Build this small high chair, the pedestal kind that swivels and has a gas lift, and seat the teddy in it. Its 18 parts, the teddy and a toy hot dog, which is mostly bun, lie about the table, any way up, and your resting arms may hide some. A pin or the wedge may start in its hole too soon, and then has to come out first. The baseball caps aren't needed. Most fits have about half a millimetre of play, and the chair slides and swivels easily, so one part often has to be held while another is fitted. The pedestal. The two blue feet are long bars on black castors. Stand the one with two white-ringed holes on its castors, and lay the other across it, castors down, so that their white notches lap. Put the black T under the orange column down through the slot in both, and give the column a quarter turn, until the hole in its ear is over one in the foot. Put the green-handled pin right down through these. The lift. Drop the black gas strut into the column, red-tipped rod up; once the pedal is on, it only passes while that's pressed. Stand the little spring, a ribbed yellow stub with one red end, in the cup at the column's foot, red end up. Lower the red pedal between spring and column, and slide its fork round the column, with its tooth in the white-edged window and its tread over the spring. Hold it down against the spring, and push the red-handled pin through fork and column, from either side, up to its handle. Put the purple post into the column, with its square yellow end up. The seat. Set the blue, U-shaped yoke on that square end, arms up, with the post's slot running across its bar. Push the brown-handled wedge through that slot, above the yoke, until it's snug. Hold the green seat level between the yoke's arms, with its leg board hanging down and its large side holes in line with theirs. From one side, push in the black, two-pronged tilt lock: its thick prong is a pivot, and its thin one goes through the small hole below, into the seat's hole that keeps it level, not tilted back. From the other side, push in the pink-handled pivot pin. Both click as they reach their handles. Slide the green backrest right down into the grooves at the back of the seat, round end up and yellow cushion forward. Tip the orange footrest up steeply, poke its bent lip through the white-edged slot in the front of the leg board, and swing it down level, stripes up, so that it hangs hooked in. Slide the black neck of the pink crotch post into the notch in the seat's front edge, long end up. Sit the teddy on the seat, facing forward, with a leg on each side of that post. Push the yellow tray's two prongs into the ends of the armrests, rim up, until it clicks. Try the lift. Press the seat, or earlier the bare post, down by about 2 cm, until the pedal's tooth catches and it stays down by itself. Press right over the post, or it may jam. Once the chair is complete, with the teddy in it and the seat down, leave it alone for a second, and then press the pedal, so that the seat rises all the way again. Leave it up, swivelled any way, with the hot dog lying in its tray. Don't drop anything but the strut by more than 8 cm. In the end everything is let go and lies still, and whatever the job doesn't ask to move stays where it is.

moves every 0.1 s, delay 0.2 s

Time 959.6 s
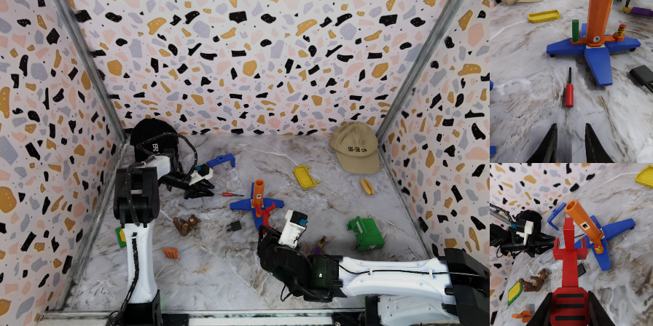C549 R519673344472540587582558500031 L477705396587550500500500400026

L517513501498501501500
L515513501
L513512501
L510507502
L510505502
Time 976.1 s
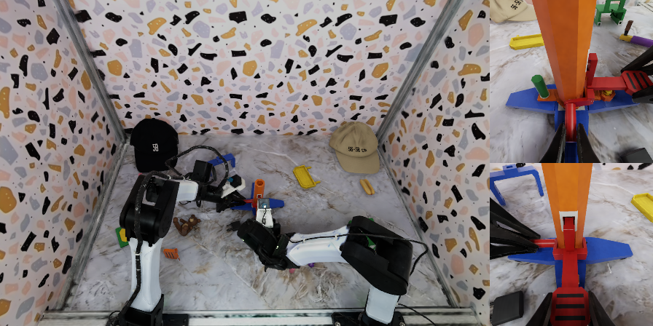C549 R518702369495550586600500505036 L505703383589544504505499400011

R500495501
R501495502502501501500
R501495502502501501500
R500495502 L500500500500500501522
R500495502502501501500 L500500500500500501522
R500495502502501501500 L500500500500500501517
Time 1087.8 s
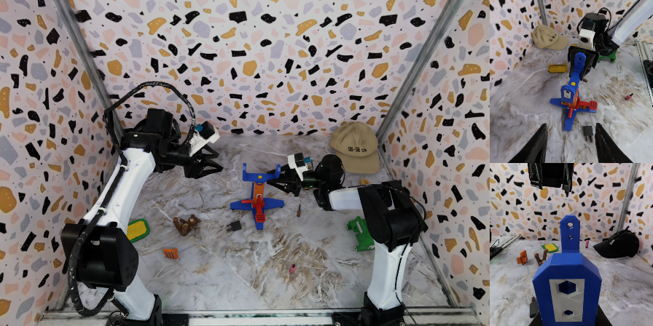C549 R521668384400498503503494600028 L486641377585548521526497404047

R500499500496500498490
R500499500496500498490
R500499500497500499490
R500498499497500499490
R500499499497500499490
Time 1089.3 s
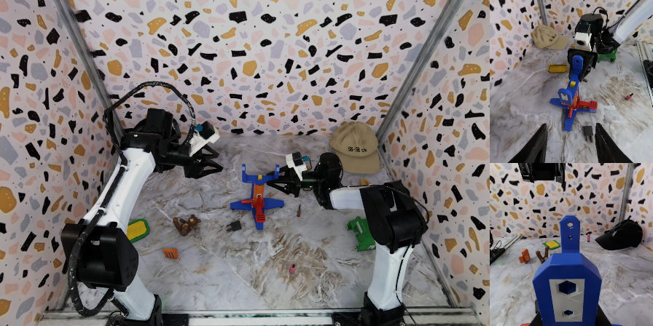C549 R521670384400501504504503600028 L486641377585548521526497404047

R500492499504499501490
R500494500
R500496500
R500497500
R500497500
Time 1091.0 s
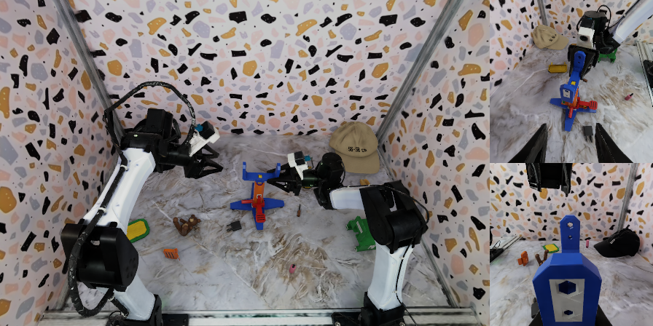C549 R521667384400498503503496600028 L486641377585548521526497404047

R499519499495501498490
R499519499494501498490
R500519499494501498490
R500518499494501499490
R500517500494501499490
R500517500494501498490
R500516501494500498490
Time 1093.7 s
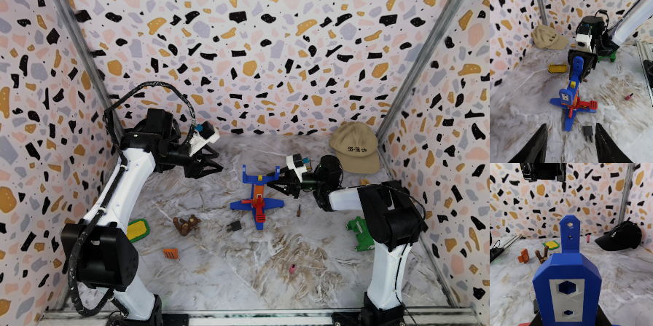C549 R521671384400500504504501600028 L486641377585548521526497404047

R499493499
R499494499
R500495500
R500495500
R500496500
R500496500
R500496500
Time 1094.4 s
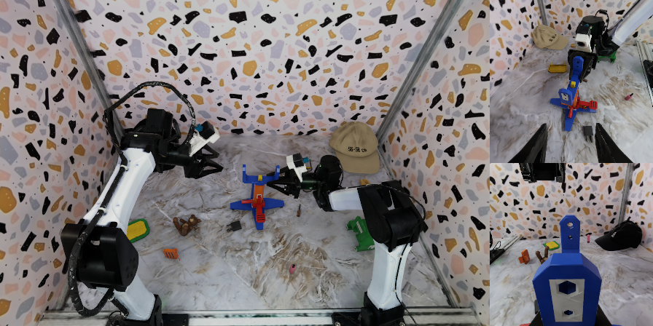C549 R521671384400500504504503600028 L486641377585548521526497404047

R499496500
R499496500
R500496500
R500496500
R500496500
R500496500
R500496500
R500496500
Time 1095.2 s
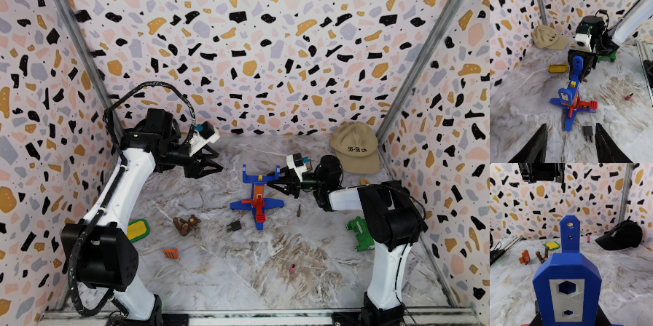C549 R521671384400500504504504600028 L486641377585548521526497404047

R500496500
R500496500502501500490
R500496499503502501490
R500498499503501501490
R501500499503501501490
R501501499503501501490
R501503499504501501490
R501504499504501501490
R501505499503501501490
R501505499503501500490
R501505499
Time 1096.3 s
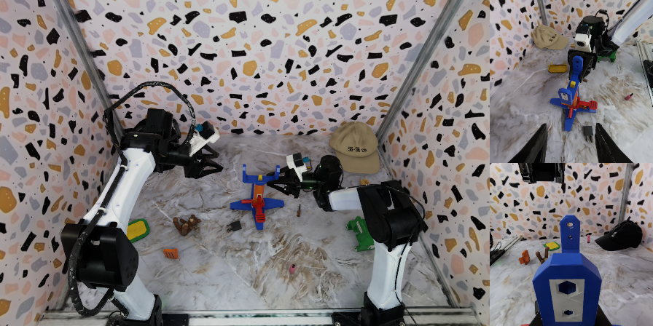C549 R521671384400499504504503600028 L486641377585548521526497404047

R501506499
R500506499
R501506499
R501505500
R501505500
R500505500
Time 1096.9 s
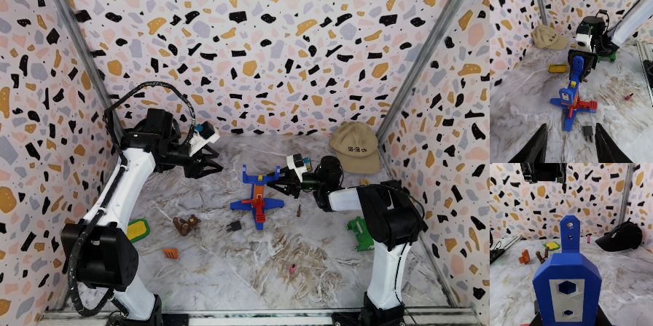C549 R521671384400499504504501600028 L486641377585548521526497404047

R500505500
R500505500
R500505500
R500504500
R500504500
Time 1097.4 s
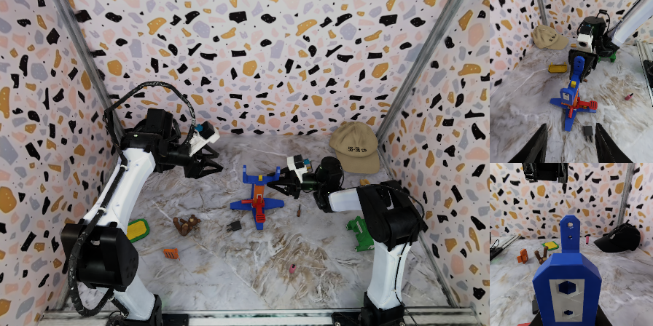C549 R521671384400499505505499600028 L486641377585548521526497404047

R500504500
R500504500
R500504500
R500503500
R500503500
R500503500
R500503500
R500503500
R500503500
R500502500
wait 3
R500501500499500500521
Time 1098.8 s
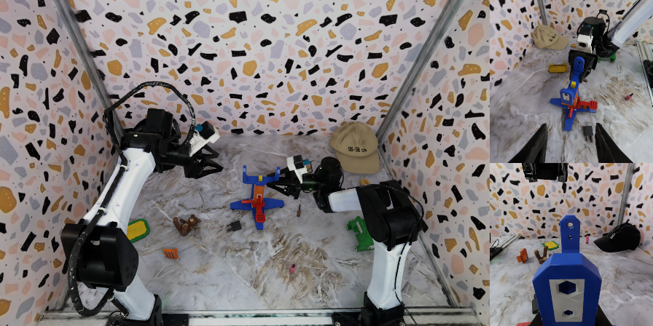C549 R521671384400499505505499600028 L486641377585548521526497404047

R500501500499500500521
R500498500500500501515
R500483502507501502500
R499477503510501503500
R499477502510501503500
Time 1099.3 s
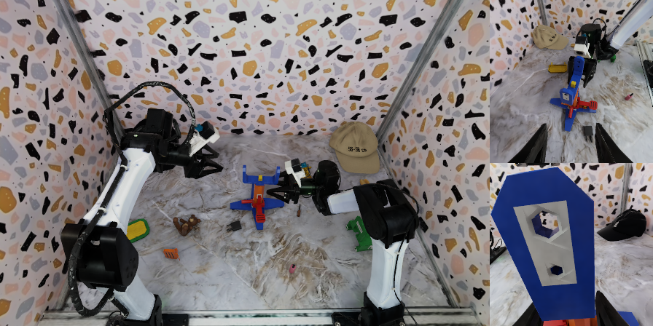C549 R522678383400502505505510599047 L486641377585548521526497404047

R511479500509499503500
R523481498507498502500
R535486497504498501500
R544492496
R541482485497501500500
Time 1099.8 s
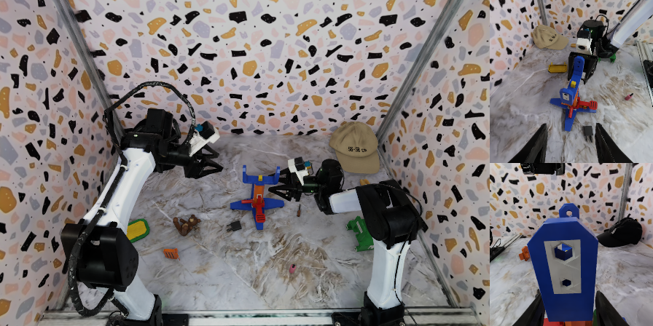C549 R526673384400499506506502600047 L486641377585548521526497404047

R535468474494503500500
R522457464489508499500
R511456462485512499500
R503477471478515499477
R499500484472519499477
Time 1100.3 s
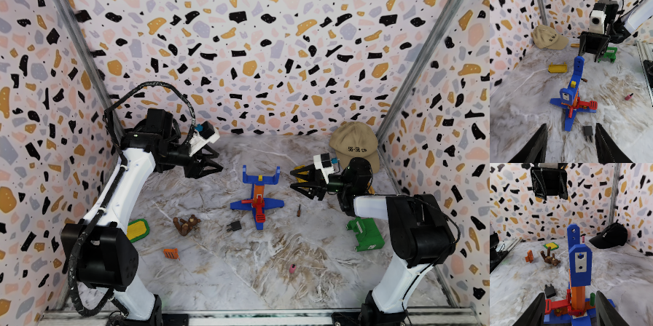C549 R539657375401499514514503599047 L486641377585548521526497404047

R496520497468520498488
R495529502468521497500
R496531506471522496500
R498533507473522496500
R499536508474522495500
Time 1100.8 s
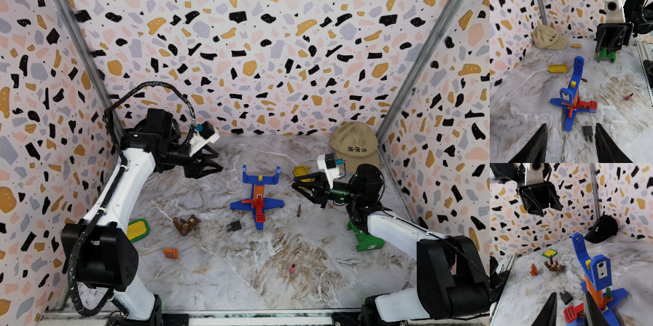C549 R537657371407508536537530588025 L486641377585548521526497404047

R500538509475523494500
R502539508477523493500
R504540507478523493500
R506542507480524492500
R508543506481524491500
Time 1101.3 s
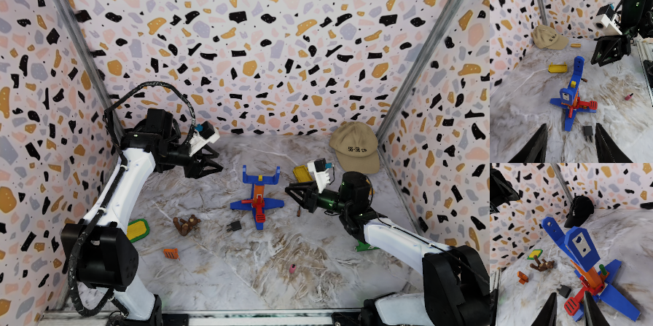C549 R536667373418524553557546568025 L486641377585548521526497404047

R510543505483525490500
R512543504484525489500
R515544503485526488500
R517545502486526486500
R520547500487527485500
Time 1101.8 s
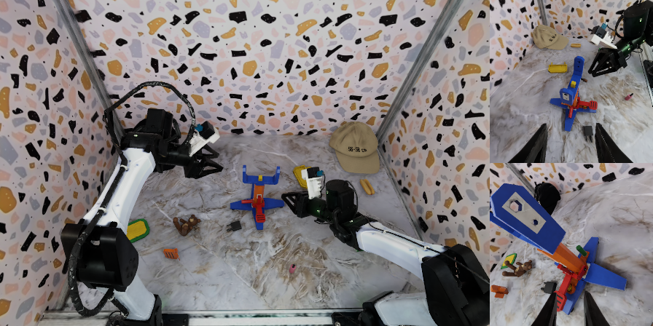C549 R536680375437542565576550541025 L486641377585548521526497404047

R522547498489527484500
R524543496492527483500
R527540495494527482500
R529535494497527481500
R530531494499527480500
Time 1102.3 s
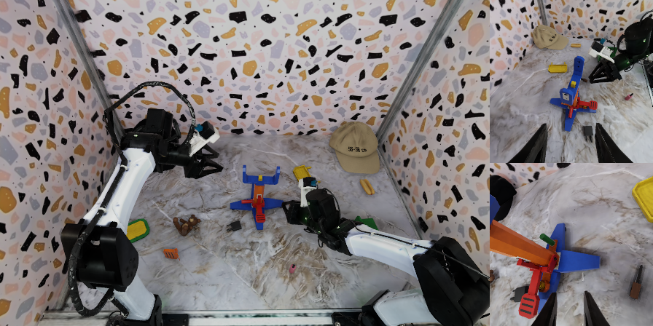C549 R540693374465558574591538513025 L486641377585548521526497404047

R531526492503526480500
R531521492505526479500
R529515491509524479500
R528511491511522479500
R524510494510517483500
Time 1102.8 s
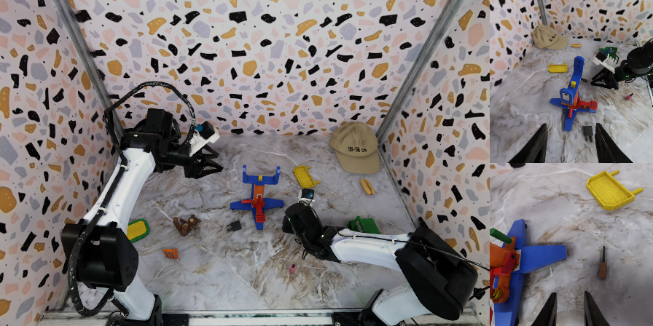C549 R546701371499560580598518489025 L486641377585548521526497404047

R520510497507513487500
R517511498505509490500
R512511498504506492500
R509511497503504493500
R507512497503504494500
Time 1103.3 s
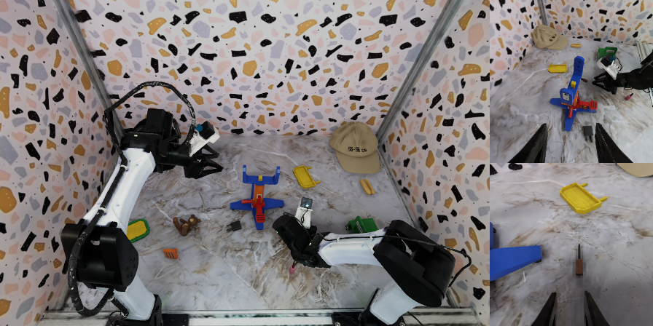C549 R551704369517552584597505477025 L486641377585548521526497404047

R507511497502503494500
R507509497502503495500
R508506497501502496500
R507505497501502496500
R507506497500502496500
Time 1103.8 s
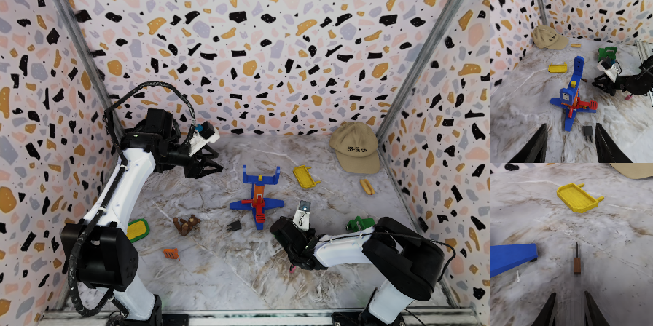C549 R551706369519550585597504476025 L486641377585548521526497404047

R507506497500502496500
R507506497500502496500
R506505497500501496500
R504503498
R502501499
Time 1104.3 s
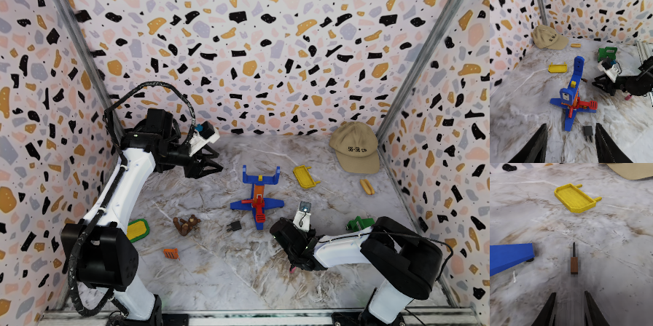C549 R552707369522549584597501475025 L486641377585548521526497404047

hold
hold
hold
R502505509
R503507517499499499500
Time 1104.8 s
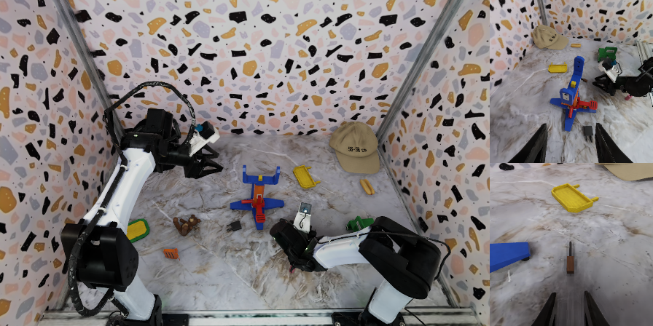C549 R553707369522548585597501474025 L486641377585548521526497404047

R502507517
R501505518
R496503517500497502500
R495503518500497503500
R495503517500497503500
